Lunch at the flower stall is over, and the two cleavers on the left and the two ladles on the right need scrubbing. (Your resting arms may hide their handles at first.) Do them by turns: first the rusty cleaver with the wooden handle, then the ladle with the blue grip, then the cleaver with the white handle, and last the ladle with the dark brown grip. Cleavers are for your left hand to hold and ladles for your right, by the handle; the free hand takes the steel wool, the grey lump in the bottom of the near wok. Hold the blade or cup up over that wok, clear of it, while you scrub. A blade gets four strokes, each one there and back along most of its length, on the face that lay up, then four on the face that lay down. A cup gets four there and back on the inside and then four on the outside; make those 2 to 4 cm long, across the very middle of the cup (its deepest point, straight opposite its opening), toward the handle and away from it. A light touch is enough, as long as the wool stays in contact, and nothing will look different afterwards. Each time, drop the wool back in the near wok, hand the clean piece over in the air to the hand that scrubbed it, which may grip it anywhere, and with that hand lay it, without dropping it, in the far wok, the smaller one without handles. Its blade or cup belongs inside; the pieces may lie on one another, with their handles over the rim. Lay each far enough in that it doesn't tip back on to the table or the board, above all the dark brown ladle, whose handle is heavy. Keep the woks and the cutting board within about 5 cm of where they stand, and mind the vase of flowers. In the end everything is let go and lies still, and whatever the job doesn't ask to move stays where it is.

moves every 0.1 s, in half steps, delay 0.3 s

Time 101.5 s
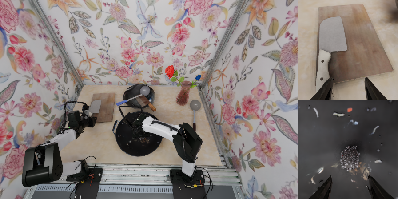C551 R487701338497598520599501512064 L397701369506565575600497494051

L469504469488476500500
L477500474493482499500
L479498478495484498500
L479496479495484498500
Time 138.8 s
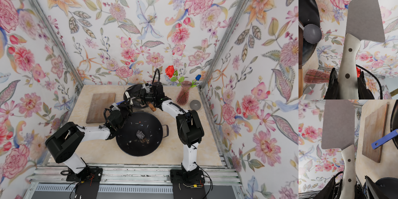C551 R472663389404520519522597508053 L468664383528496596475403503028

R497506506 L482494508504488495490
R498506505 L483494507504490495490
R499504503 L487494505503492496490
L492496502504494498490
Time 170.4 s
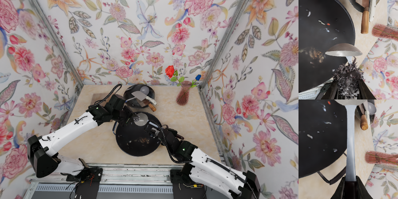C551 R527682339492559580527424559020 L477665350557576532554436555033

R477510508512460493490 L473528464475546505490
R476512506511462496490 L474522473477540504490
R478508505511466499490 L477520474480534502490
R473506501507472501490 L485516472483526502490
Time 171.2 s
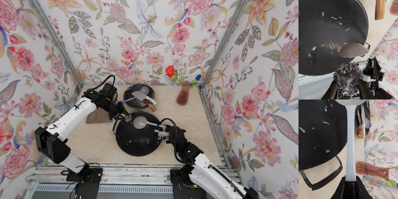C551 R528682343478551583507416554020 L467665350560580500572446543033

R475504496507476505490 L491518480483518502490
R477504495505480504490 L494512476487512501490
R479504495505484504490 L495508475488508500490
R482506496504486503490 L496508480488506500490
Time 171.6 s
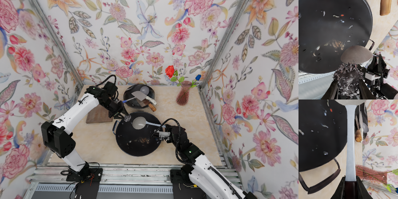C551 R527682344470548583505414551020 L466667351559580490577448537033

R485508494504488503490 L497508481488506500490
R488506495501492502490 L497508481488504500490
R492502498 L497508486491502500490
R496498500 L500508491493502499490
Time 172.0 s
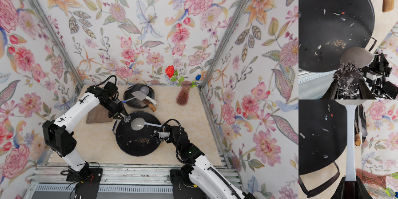C551 R526682344466546582504414550020 L465667350559580488578448536033

L499508494
L498508496
R502504499 L499506498
R502504499 L499504498
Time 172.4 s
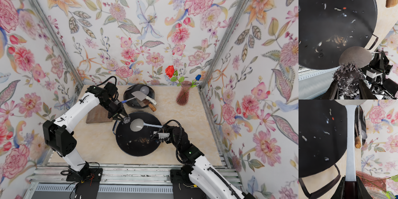C551 R525681344463545581504413550020 L465667348559579484578449537033

R502504499 L499504498
R502504499 L499504498
R503504501 L500504500
R503504501
R503504501
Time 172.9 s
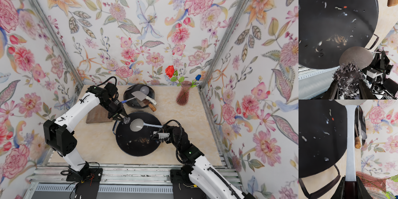C551 R524681344463545581504413550020 L465668348559579484578449537033

hold
hold
hold
L508524518
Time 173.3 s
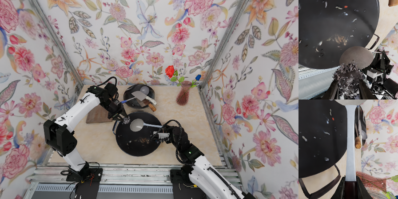C551 R524682344463545581503413550020 L465668348559579483578449537032

L516546537503500501490
L523564554504500500490
L520552548508500498490
L526550547510498497490
L532550546510498497490
L528540539508498498490
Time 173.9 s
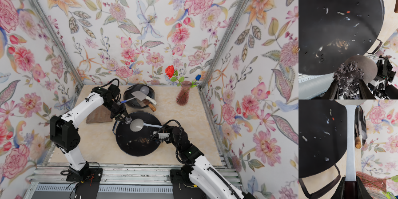C551 R524682344463545581503413550020 L467676352558579481578451538032

L529538527
L528530514503498501490
L530514500
L527502492505498502490
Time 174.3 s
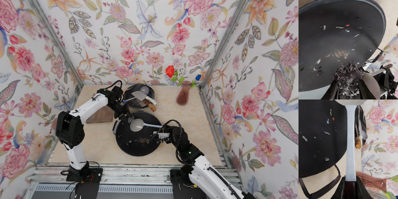C551 R524682344463545581503413550020 L470685358559579483578450538032

L522492481
R503500501 L518484479504500500490
R508502502501504497490 L497470474504500498490
R514504504500508496490 L480460472504500495490
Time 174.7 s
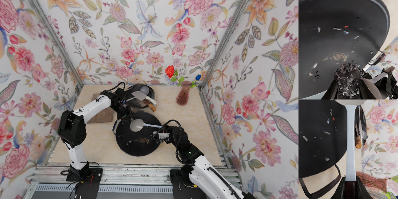C551 R525682344464546581503414550020 L473688357559579482578451538032

R513504502500508496490 L477458474504500495490
R513506502498506496490 L479460479506500494490
R502502499500500500490 L506472503508500493490
R491498496501494502490 L529484520509500495490
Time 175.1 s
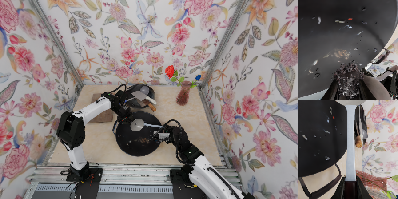C551 R525682344465546582503414550020 L472688352558579480579452539032

R487494498502492504490 L546488525507498496490
R488490500504494503490 L559490529507498496490
R488490500504494503490 L560490517505500497490
R491490500504494503490 L558484507505502497490
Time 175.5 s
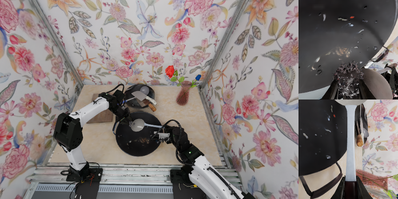C551 R526683344466547581503414551020 L472687352558579481578451539032

R499492503504500500490 L526476493503504494490
R509496504503506496490 L496472484502504495490
R512498505503508496490 L475468480501504493490
R515500506501508497490 L464464472501504493490
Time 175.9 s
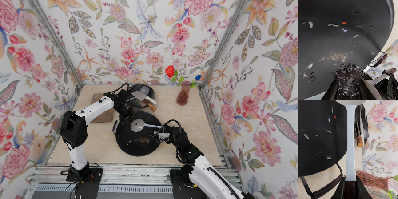C551 R525683343464547581503414551020 L477689355557580482579452538032

R512500505501508497490 L464458472502502492490
R511500503501506497490 L469454473505500493490
R500496500500500500490 L503466496507500492490
R492494498501496502490 L528478517510500492490
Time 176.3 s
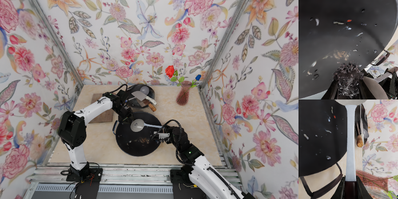C551 R525683344465547581503414551020 L473688353557580480579453539032

R490492499502494504490 L548488524508500493490
R491490500504494503490 L558490530507498496490
R491490500504496503490 L561490519505500497490
R491490500503496501490 L558484509505502497490
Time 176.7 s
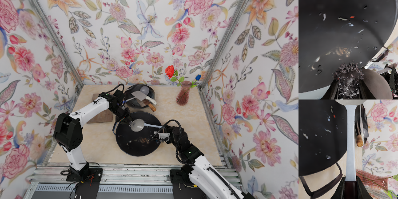C551 R526683344465547581503414551020 L472686352558579481578452539032

R502494504504502498490 L524478494504504495490
R510496506503506496490 L493472483502504495490
R512498505503508496490 L474470478501504493490
R514500504500508496490 L461466471501504493490
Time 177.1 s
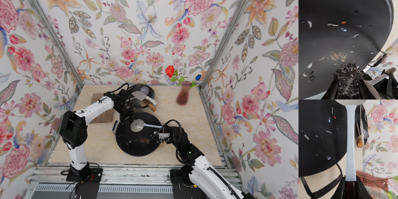C551 R525683343464547581503414551020 L478688355557580482579452538032

R514500504501508497490 L464458472502502492490
R511500503501506497490 L470454475505500493490
R500496500502500499490 L503466496510500492490
R490494499502496504490 L528478517510500492490
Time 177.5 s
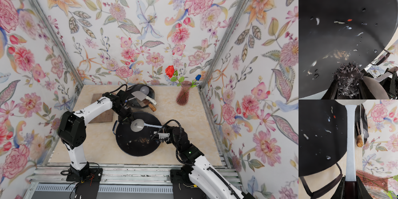C551 R525683344465547581503414551020 L473689353557580480579453539032

R490492499504494503490 L548488524508500493490
R489490501504494503490 L558490527507498496490
R491490500504496503490 L561490519505500497490
R494492501 L558484509505502497490
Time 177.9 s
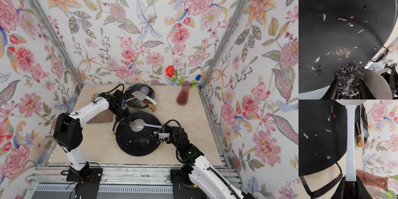C551 R526683344465547581503414551020 L472686352558579482578451539032

R502494504504502498490 L525476495504504495490
R510498506503506496490 L493472483502504495490
R512500505502508495490 L474468478501504493490
R514502504500508496490 L463466470501504493490
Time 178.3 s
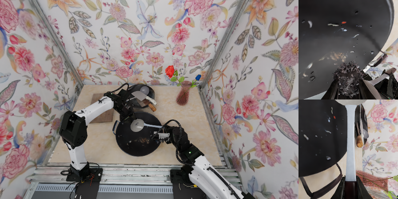C551 R525683344464547581503414551020 L477688355557580482579452538032

R514502504500508496490 L464456472502502492490
R508502502501506497490 L470454475505500493490
R500498500500500500490 L503466496507500492490
R490496499501494502490 L528480517510500492490
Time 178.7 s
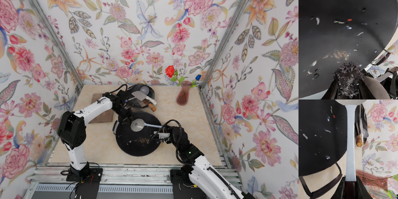C551 R526683344465547581504414551020 L474689353557580480579453539032

R487494498502494504490 L548488524508500493490
R488492500504494503490 L558490530507498496490
R491492500504494503490 L561490519505500497490
R491494500503494501490 L559484508505502497490
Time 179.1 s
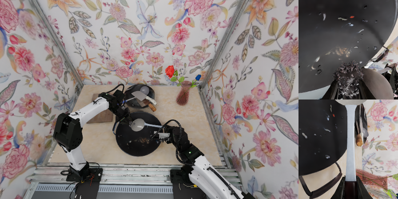C551 R526683344466547582504414551020 L472686353559579482578451539032

R501498502502500499490 L524476494504504495490
R509502504502506495490 L494470485502504495490
R514504504500508496490 L473468480501504493490
R516506505499510494490 L460466474501504493490
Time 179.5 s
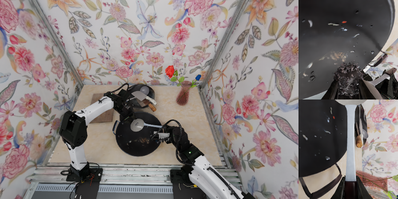C551 R525682344464546581504414551020 L477688355557580482579452539032

R515506503500508496490 L462458473502502492490
R513504502500506496490 L469454473507500492490
R502500499500500500490 L496468497511502494490
R494498497501496502490 L516484516510502497490
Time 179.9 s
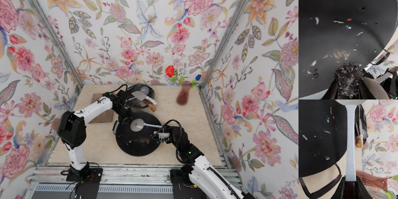C551 R525683344465546581504414550020 L474689353557580480579453539032

R491496496 L523490526510502497490
R494496497 L511492533510502497490
R495496498 L495492532508500498490
R495496498 L490490531506500499490
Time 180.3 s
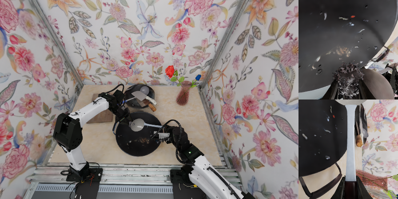C551 R526683344465546582504414551020 L471686352558579481578452539032

R495496498 L485488531506500499490
R496494500 L488488523
R496494500 L490486515
R496496500 L491484512
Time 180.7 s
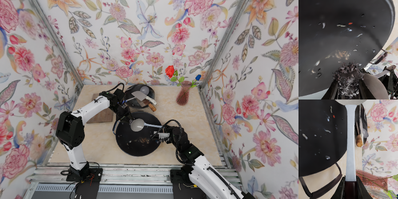C551 R525683344465546581504414551020 L470687356558579482578451539032

R497496499 L490480515
R498496501 L488480516
R498496501 L492484514
R498496501 L498486508
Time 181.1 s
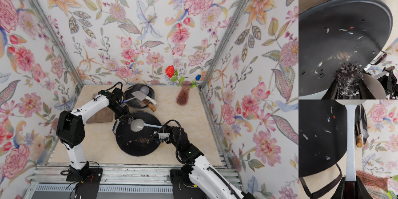C551 R525683344465546581503414551020 L468687358558579483578451539032

R498496501 L501488506
R501496502 L503488505
L504488507
L504488507
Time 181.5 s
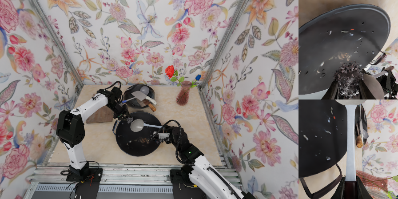C551 R525683344464546581503414551020 L467686358558579483578451538032

L503488505
L502492504
hold
hold
